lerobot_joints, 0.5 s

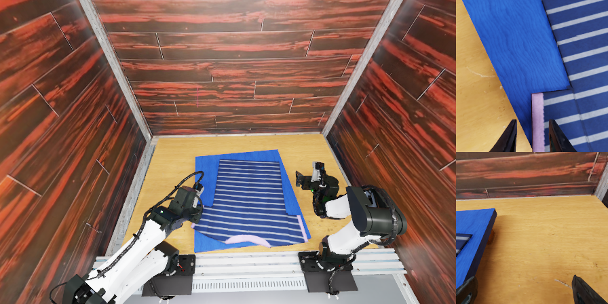R joints -7 90 15 59 -10 2, 370 -322 102, 96 6 -29, 4 -100 -7, 92. L joints -31 44 29 -41 -4 -6, 196 207 110, 52 -22 -83, -39 -92 0, 33. Camera -147 73 867, 66 -1 -75, -2 -100 -1
{"right_j1.pos": -7.1, "right_j2.pos": 90.4, "right_j3.pos": 14.5, "right_j4.pos": 58.9, "right_j5.pos": -10.2, "right_j6.pos": 1.8, "right_grip.pos": 100, "left_j1.pos": -30.8, "left_j2.pos": 44.5, "left_j3.pos": 29.4, "left_j4.pos": -40.7, "left_j5.pos": -4.2, "left_j6.pos": -6.2, "left_grip.pos": 36}

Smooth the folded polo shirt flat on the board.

{"right_j1.pos": -7.1, "right_j2.pos": 90.4, "right_j3.pos": 14.5, "right_j4.pos": 58.9, "right_j5.pos": -10.2, "right_j6.pos": 1.8, "right_grip.pos": 100, "left_j1.pos": -30.9, "left_j2.pos": 45.1, "left_j3.pos": 40.0, "left_j4.pos": -50.5, "left_j5.pos": -4.3, "left_j6.pos": -6.3, "left_grip.pos": 37}
